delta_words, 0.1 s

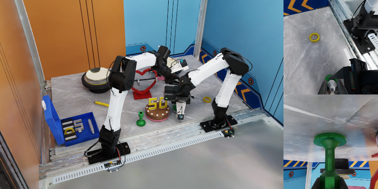R 210 854 1081, 1 71 71, -100 -1 1, 26. L 210 742 1085, 76 65 -2, -1 -1 -100, 16. Camera 920, 0 60 80, 100 0 0

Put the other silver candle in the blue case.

R right 2 down 2 tipaway 0 close 26 L left 1 up 4 tipaway 1 close 16
